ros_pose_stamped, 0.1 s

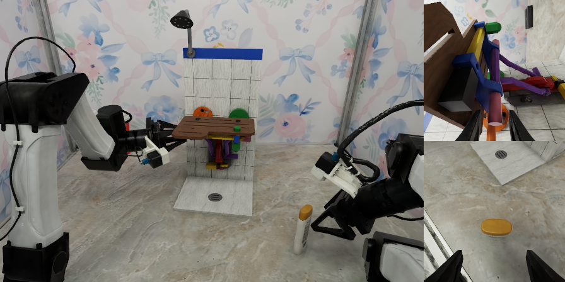R 120 -231 122, 47 53 -70, 75 -66 1, 73. L 365 85 207, 16 -98 6, 18 -3 -98, 31. Camera -317 18 484, 92 -2 -40, -2 -100 1
right_pose: {position: {x: 0.1203, y: -0.2308, z: 0.1215}, orientation: {x: -0.841, y: -0.380, z: -0.353, w: 0.156}}
right_gripper: {position: 0.0730}
left_pose: {position: {x: 0.3645, y: 0.0854, z: 0.2068}, orientation: {x: 0.001, y: 0.685, z: -0.718, w: 0.121}}
left_gripper: {position: 0.0312}

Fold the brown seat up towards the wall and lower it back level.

right_pose: {position: {x: 0.1203, y: -0.2307, z: 0.1215}, orientation: {x: -0.841, y: -0.380, z: -0.353, w: 0.155}}
right_gripper: {position: 0.0739}
left_pose: {position: {x: 0.3677, y: 0.0805, z: 0.2067}, orientation: {x: 0.003, y: 0.684, z: -0.717, w: 0.133}}
